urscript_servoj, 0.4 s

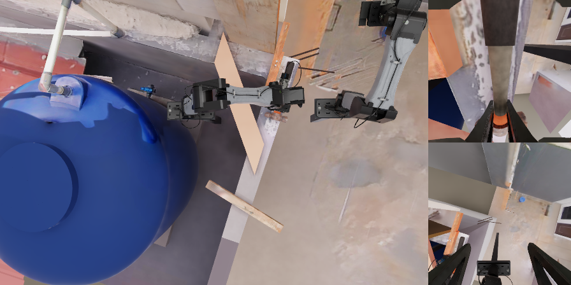R joints -12 77 99 -84 -6 -10, 274 -350 313, 47 1 -88, 0 -100 -1, 92. L joints -86 112 73 -44 3 -71, 17 -62 17, -4 -11 -99, -25 -96 11, 21. Camera -122 -3 1400, -1 15 -99, 0 -99 -15
servoj([-0.2077, 1.3429, 1.7211, -1.4733, -0.1029, -0.1763]) # right
rq_move(0) # right
servoj([-1.5045, 1.9584, 1.2660, -0.7712, 0.0482, -1.2467]) # left
rq_move(196) # left

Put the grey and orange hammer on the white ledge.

servoj([-0.0766, 1.2922, 1.6463, -1.4899, -0.0476, -0.0849]) # right
servoj([-1.5153, 1.8817, 1.3126, -0.8837, 0.0469, -1.2808]) # left
rq_move(255) # left
